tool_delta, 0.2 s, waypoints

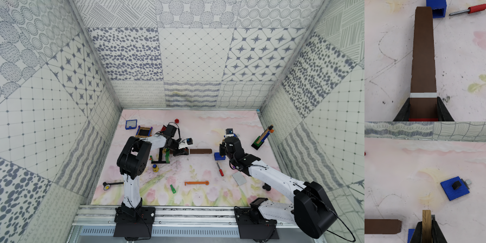R 250 760 441, -2 59 80, 100 -2 4, 11. L 28 867 442, 72 70 0, 2 -2 -100, 30. Camera 906, 0 78 62, 100 0 0

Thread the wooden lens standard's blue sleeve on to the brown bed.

R526495499500510505489 L501499500501500501470
